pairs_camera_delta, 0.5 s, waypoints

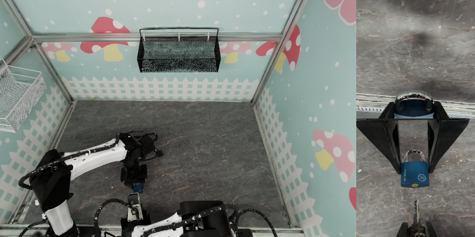R -155 350 757, -12 -26 96, 99 -10 9, 18. L -171 285 814, 4 83 55, 99 -12 10, 37. Camera 893, 1 -62 -78

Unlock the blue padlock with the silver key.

R: position x=-1 y=-6 z=+3 rotation rx=+0.0 ry=+0.2 rz=+0.4 grip=-5 | L: position x=+0 y=+0 z=+0 rotation rx=+0.0 ry=+0.0 rz=+0.0 grip=-5
